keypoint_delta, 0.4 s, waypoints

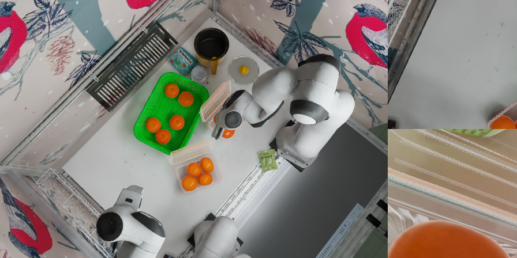R 141 1448 328, -8 97 25, 39 -20 90, 63. L -203 1071 -94, 0 100 1, 29 -1 96, 0. Camera 1523, 1 98 19, 100 -1 0

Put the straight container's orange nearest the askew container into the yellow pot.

R511332500502497490481505489 L500500500500500500500500500
